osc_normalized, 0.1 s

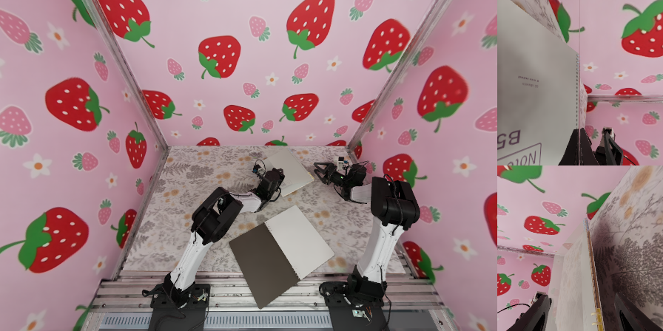R 518 -286 87, 71 69 -15, 9 -30 -95, 65. L 488 -96 103, 85 -48 -23, 11 -25 96, 2. Camera -51 64 799, 64 0 -77, -1 -100 0

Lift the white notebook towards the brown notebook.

[0.025, 0.024, -0.027, 0.023, 0.008, 0.018, -0.37, 0.000, 0.000, 0.000, 0.000, 0.000, 0.000, 1.00]
